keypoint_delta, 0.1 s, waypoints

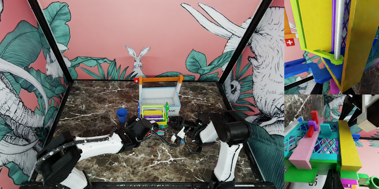R 149 771 459, -96 5 27, -5 -100 -1, 0. L -26 738 447, -1 48 88, 4 88 -48, 29. Camera 887, 1 76 64, 100 -1 0

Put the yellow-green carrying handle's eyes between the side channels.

R502499501503506506502506507 L494506498487505497490498502
